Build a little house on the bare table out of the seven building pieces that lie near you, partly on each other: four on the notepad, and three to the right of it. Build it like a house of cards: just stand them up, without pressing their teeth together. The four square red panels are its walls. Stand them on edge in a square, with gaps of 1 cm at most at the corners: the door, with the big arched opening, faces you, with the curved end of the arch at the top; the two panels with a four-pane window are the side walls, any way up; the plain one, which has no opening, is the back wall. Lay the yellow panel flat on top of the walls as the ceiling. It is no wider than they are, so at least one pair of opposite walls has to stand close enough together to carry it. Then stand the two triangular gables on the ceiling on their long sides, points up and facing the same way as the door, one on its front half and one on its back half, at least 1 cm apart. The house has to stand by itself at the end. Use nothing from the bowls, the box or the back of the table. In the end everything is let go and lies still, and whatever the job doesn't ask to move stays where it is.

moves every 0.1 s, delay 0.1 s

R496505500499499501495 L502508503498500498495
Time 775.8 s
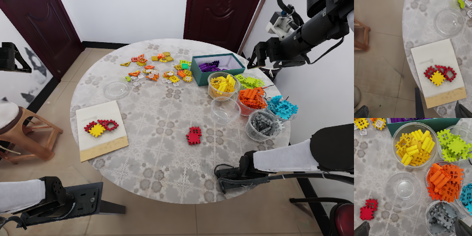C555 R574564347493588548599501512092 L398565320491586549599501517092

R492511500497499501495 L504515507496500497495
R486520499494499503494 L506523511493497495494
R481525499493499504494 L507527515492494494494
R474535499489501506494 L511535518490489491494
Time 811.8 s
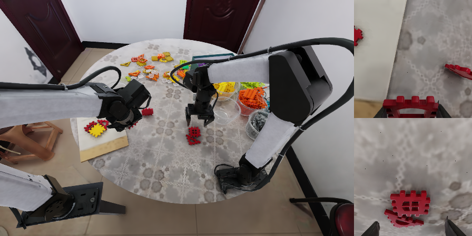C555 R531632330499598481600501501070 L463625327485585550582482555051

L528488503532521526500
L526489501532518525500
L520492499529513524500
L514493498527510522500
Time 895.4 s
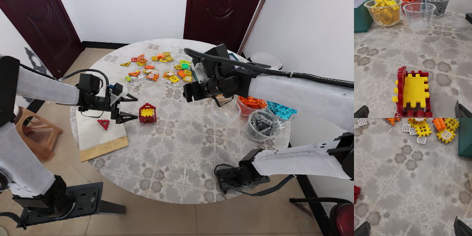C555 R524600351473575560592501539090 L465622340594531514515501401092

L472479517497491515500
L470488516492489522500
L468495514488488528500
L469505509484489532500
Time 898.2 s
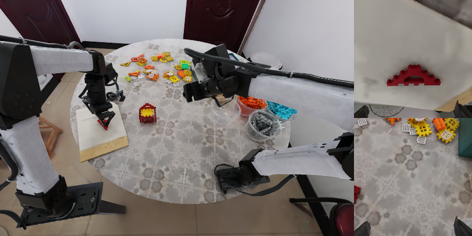C555 R524600351473575560592501539090 L425630329482596477574498433092

hold
L500499500503500500500
L500499500506501500500
L499504497506501500500
L500505498505501500500
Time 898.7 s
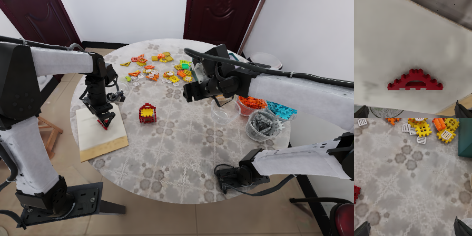C555 R524600351473575560592501539090 L424632329482596479574500433092

L500507497
L501508497500501500500
L501507497
L501507498
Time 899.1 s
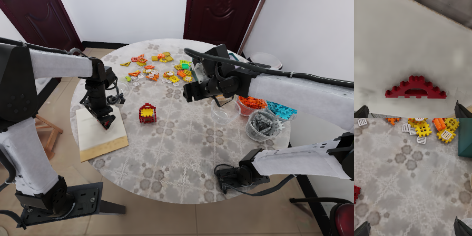C555 R524600351473575560592501539090 L424634328482597482574502433092

L501509496498501500500
L501508496
L501509497
L501511497
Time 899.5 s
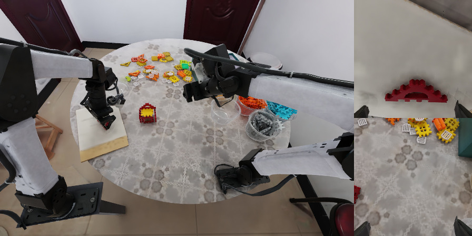C555 R524600351473575560592501539090 L424635329482597483574502433092

L501511496
L501509496497501501500
L501507496
L501506497
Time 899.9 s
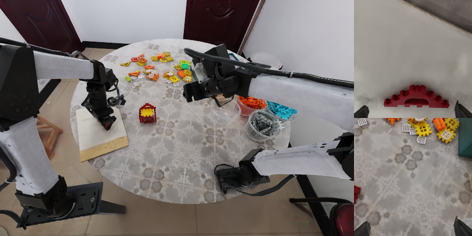C555 R524600351473575560592501539090 L424637329482597482574502433092

L502505497
L502505497
L501504497
L500503498
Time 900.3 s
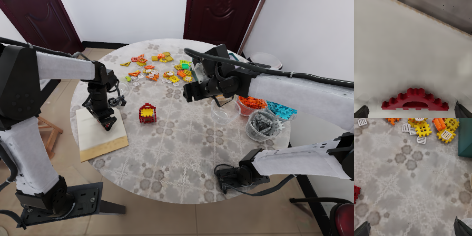C555 R524600351473575560592501539090 L424638328481596481573501432092

L500502499
hold
hold
hold
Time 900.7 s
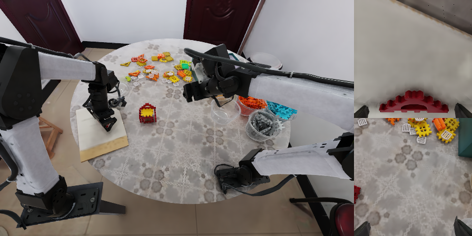C555 R524600351473575560592501539090 L424638328481596481573501432092

hold
L500501499
L499501498
hold
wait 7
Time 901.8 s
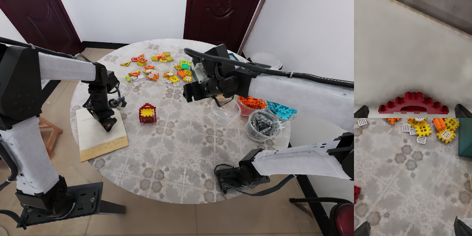C555 R524600351473575560592501539090 L424639328481596481573501432092

hold
hold
L499500500500500500495
L499500500500500500495
L499500500500500500494
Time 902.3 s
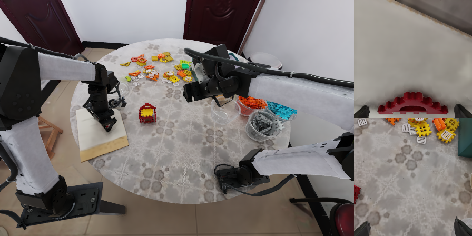C555 R524600351473575560592501539091 L425639327481596481573501432089

L498499501500500500494
L498499502501500501494
L499500502501500501494
L499499502501500500494
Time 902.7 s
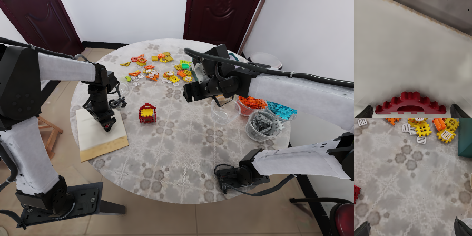C555 R524600351473575560592501539091 L425639327482596481573500432081

L499499501500500501494
L499499502500500501494
L499499502501500500494
L499500503501500500494
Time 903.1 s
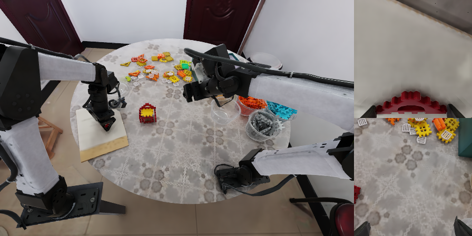C555 R524600351473575560592501539091 L425639327482596480573500432072

L500499502501500500494
L500499502501500500495
L500499502500500500495
L500499502500500500507
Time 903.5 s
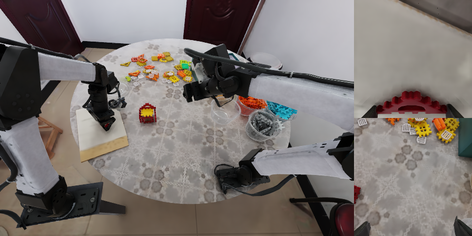C555 R524600351473575560592501539091 L425639327481596480573500432071

L500499502
L501496504502500500500
L501493505503500499500
L501486507506500499500
L502479509508500498500
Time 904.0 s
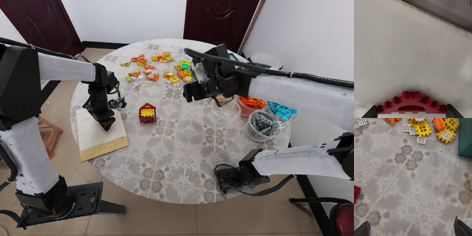C555 R524600351473575560592501539091 L424639327481596480573501432071

L507468512509501498500
L513461514509502498500
L517452515510501499500
L519447514511500501500
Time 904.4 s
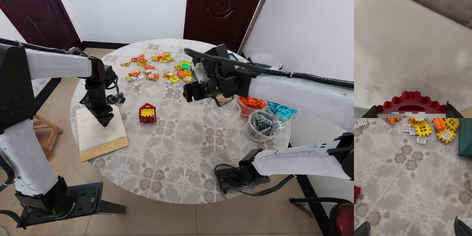C555 R524600351473575560592501539091 L424632330479597486572506431071

L527438514519497505500
L533432516527494508500
L543437513536490508500
L548445511542487507500
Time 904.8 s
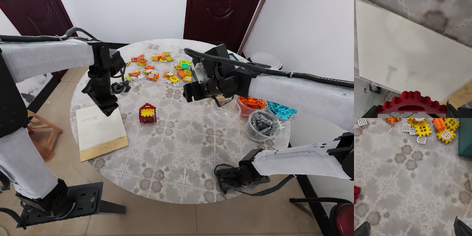C555 R524600351473575560592501539091 L433615334471596504570524432071

L551457508546484502500
L550466505547482497500
L547477498546481490500
L545482495545482485500
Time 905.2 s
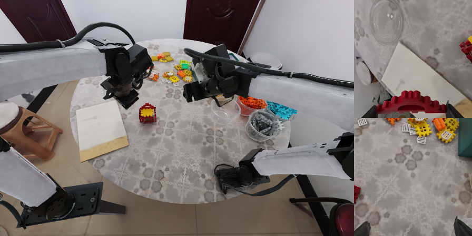C555 R524600351473575560592501539091 L453604338468583546573553457071

L542490488543483479500
L540495484541484475500
L533504479536486472500
L527509477532488471500
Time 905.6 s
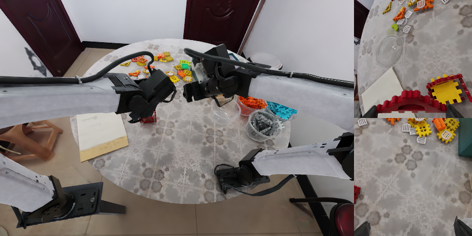C555 R524600351473575560592501539091 L475605337479556580590543494071

L516520476526490473500
L509529477522491476500
L501532482516493482500
L496533485511495487500
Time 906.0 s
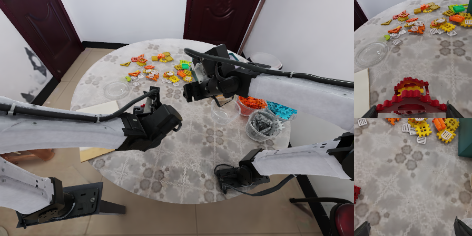C555 R524600351473575560592501539091 L482611332486538592598516508071

L489529494506495492500
L486524500503496495500
L490514503502497496500
L493506502501499497500
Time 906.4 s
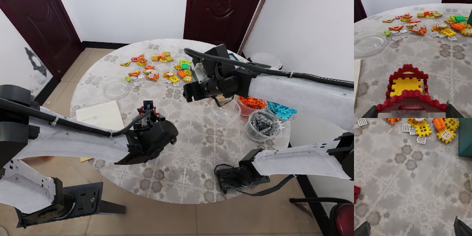C555 R524600351473575560592501539091 L481619331486530594599503514071

L495503502
L496504500
L497504500
L498503500
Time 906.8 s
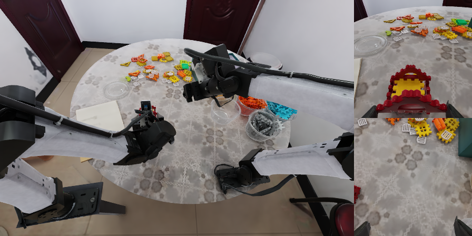C555 R524600351473575560592501539091 L480619331485529595599501515071

L498503500
L498503500
L498503499
L500502499
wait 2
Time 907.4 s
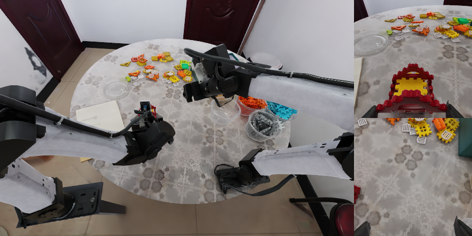C555 R524600351473575560592501539091 L479620331485530594599501515071

hold
hold
hold
hold
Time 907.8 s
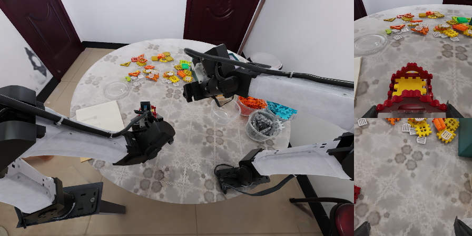C555 R524600351473575560592501539091 L479620331486530594599501515071

L499499504
L498500509
L498501515501501500500
L498505517
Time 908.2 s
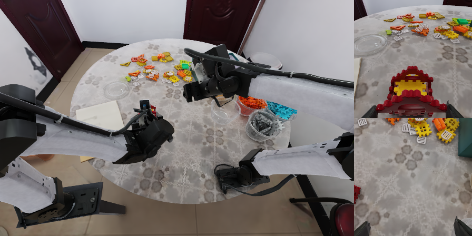C555 R524600351473575560592501539091 L479619333486529595599499515071

L498512516499502504500
L498516513498503505500
L499515510498503504500
L500515507498502504500
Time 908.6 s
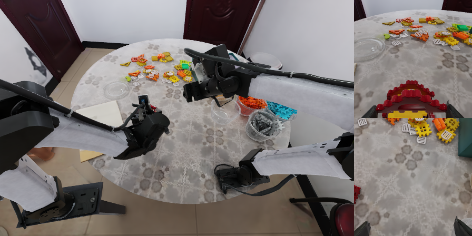C555 R524600351473575560592501539091 L478620339486528595599496515071

L501516504498502504500
L501515503498502503500
L500514502498501503500
L500515501498501503500
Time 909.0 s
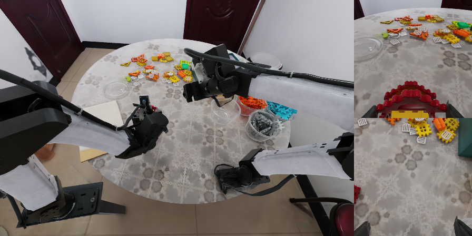C555 R524600351473575560592501539091 L478622341487528595599498514071

L500514501
L500512500
L500510500
L500508500
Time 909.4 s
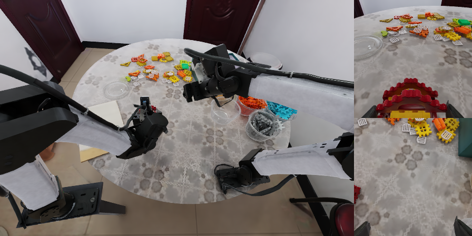C555 R524600351473575560592501539091 L478624341487528595599499513071

L500508500
L500507500
L500507500
L500506500
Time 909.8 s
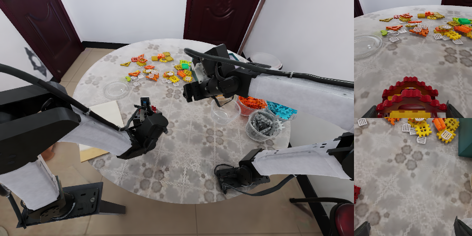C555 R524600351473575560592501539091 L478625341487529595599500513071

L500503500
hold
hold
hold
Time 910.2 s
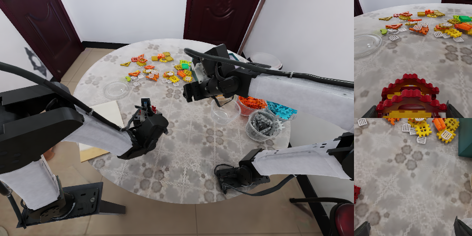C555 R524600351473575560592501539091 L478626341487529595599500513071

L500502500
L499503499
L499504499
L499504499
L500503500499500501500
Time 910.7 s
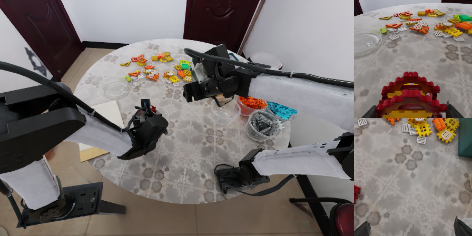C555 R524600351473575560592501539091 L478627341487529595599500513071

L500503500
L500501500
hold
hold
hold
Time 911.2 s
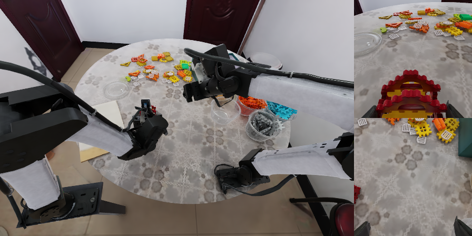C555 R524600351473575560592501539091 L478628341487530595599501513071

hold
hold
hold
hold
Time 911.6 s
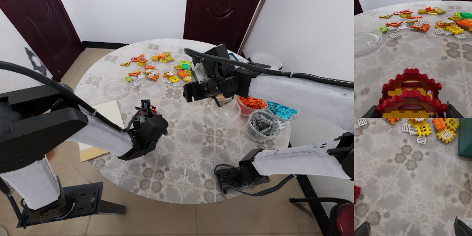C555 R524600351473575560592501539091 L478628340487530595599502513071

L501499501501500499517
L501499501501500500517
L501499500501500500509
hold
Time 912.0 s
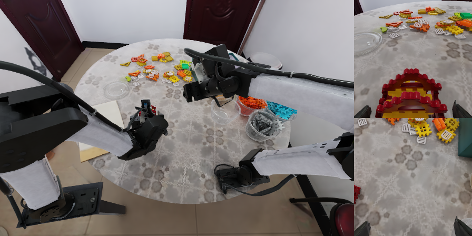C555 R524600351473575560592501539091 L478628341487530595599502513087

hold
hold
hold
hold
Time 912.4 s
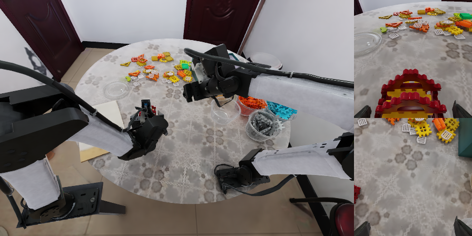C555 R524600351473575560592501539091 L478628341487530595599502513087

L501489501502500497500
L502479501503500495500
L502471502505500493505
L503464502506500491505
L502461501507500490500
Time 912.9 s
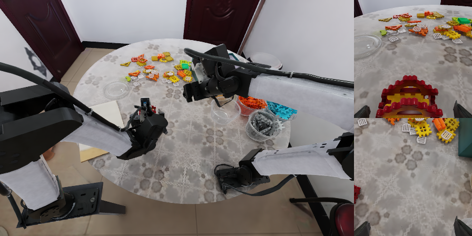C555 R524600351473575560592501539091 L478624341488528595599498513090

L501460501507500490500
L502466491504501494500
L503473481502502498500
L499480471498507500500
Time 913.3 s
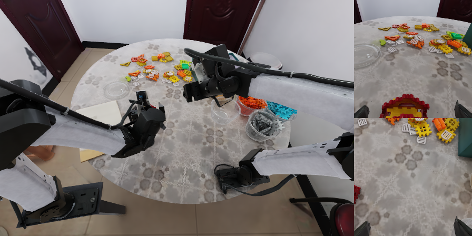C555 R524600351473575560592501539091 L479615341490524597599492512091

L497485463496511500500
L489488459493515501500
L488491456492519502500
L489493459492519501500
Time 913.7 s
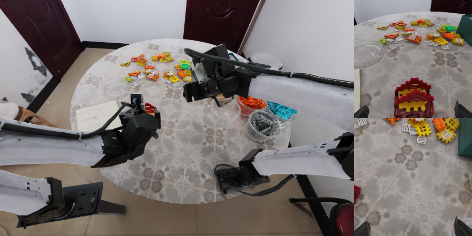C555 R524600351473575560592501539091 L475610329499529596600498502091

L492496463492518502500
L495499470493516502500
L496499475494514501500
L497503485495509501500
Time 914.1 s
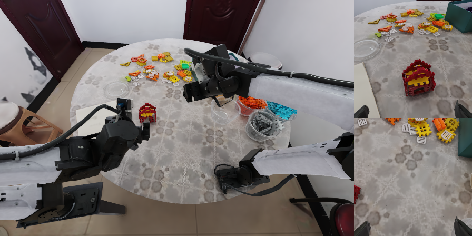C555 R524600351473575560592501539091 L471608318512537592599500487091

L497506492496506501500
L499508495497504502500
L499507495498503502500
L499505496
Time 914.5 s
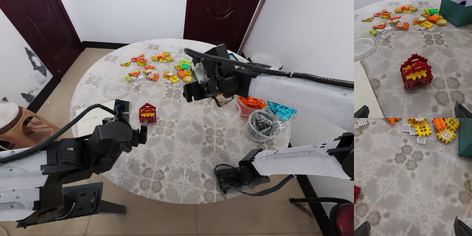C555 R524600351473575560592501539091 L470608316516539591598501482091

L498505496
L498505496
L498504496
L499502497
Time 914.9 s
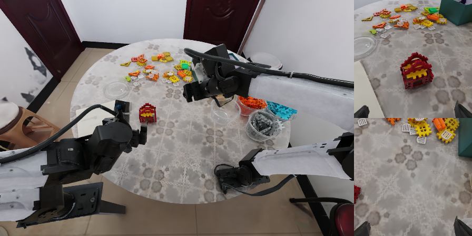C555 R524600351473575560592501539091 L470609316516540590598502481091

hold
hold
hold
hold
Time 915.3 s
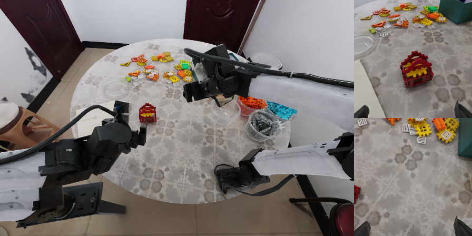C555 R524600351473575560592501539091 L470609315517540590598501481091

hold
hold
hold
hold
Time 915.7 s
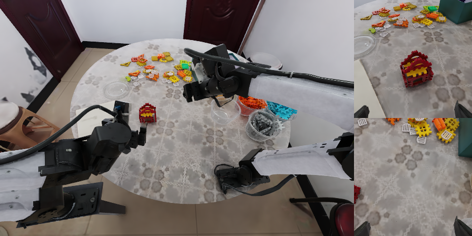C555 R524600351473575560592501539091 L470609315517540590598501481091

hold
hold
hold
hold
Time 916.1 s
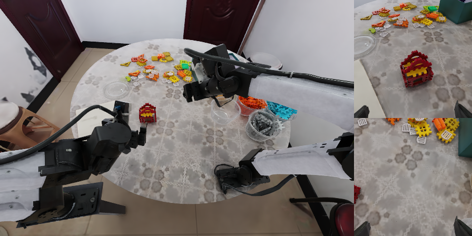C555 R524600351473575560592501539091 L470609315517540590598501481091

hold
hold
hold
